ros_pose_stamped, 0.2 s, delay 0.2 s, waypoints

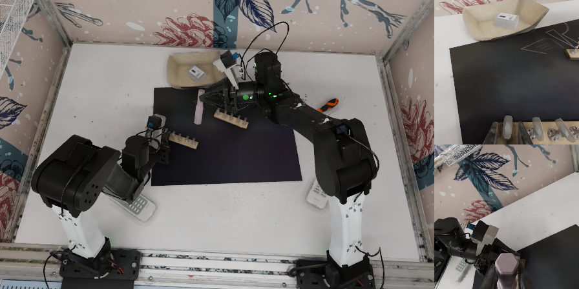R 429 61 173, -7 99 -14, 88 -1 -48, 19. L 379 181 28, 86 -29 -42, -31 -95 1, 19. Camera -41 17 891, 42 0 -91, 5 -100 2
right_pose: {position: {x: 0.4291, y: 0.0610, z: 0.1727}, orientation: {x: -0.638, y: -0.405, z: -0.313, w: 0.575}}
right_gripper: {position: 0.0195}
left_pose: {position: {x: 0.3793, y: 0.1809, z: 0.0276}, orientation: {x: 0.833, y: -0.131, z: 0.530, w: 0.088}}
left_gripper: {position: 0.0188}

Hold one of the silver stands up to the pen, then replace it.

right_pose: {position: {x: 0.4253, y: 0.0607, z: 0.1865}, orientation: {x: -0.613, y: -0.422, z: -0.328, w: 0.581}}
right_gripper: {position: 0.0066}
left_pose: {position: {x: 0.3789, y: 0.1810, z: 0.0263}, orientation: {x: 0.834, y: -0.131, z: 0.528, w: 0.087}}
left_gripper: {position: 0.0186}
